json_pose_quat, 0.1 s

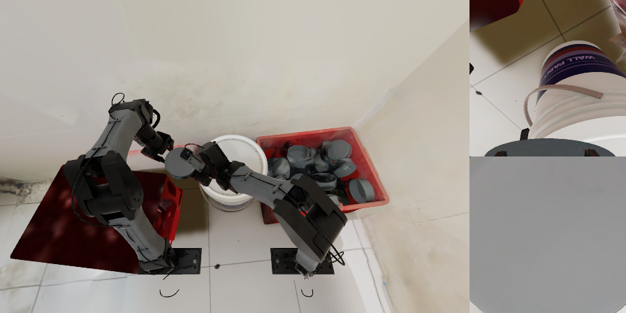R 315 156 77, 30 66 -69, 90 -43 -1, 51. L 369 275 93, -7 -15 -99, 90 -43 0, 51. Camera 52 5 728, 44 0 -90, 0 -100 0
{"right": {"position": [0.315, 0.156, 0.077], "rotation": [0.215, -0.778, -0.491, -0.329], "gripper": 0.051}, "left": {"position": [0.369, 0.275, 0.093], "rotation": [0.046, 0.843, 0.532, -0.070], "gripper": 0.051}}

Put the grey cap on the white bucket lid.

{"right": {"position": [0.321, 0.126, 0.076], "rotation": [0.220, -0.774, -0.492, -0.333], "gripper": 0.050}, "left": {"position": [0.365, 0.225, 0.084], "rotation": [0.064, 0.834, 0.538, -0.107], "gripper": 0.050}}
